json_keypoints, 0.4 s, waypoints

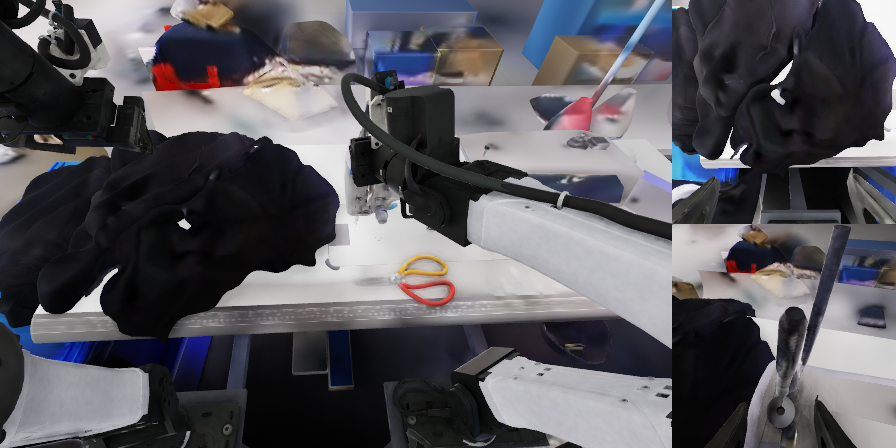R 356 -88 242, 90 20 -39, 22 -98 0, 44. L 278 262 310, 45 1 -89, -1 -100 -1, 92. Camera -80 -9 565, 64 -5 -76, -5 -100 2
{"right": {"points": [248.3, -112.4, 288.7, 348.9, -56.6, 241.9, 363.2, -119.4, 242.0]}, "left": {"points": [223.6, 260.8, 417.4, 276.9, 205.7, 309.4, 278.4, 317.5, 311.1]}}

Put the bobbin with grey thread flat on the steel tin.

{"right": {"points": [256.5, -110.4, 285.1, 356.2, -54.4, 236.5, 370.7, -117.5, 236.5]}, "left": {"points": [223.6, 260.8, 417.5, 276.9, 205.7, 309.6, 278.5, 317.5, 311.2]}}
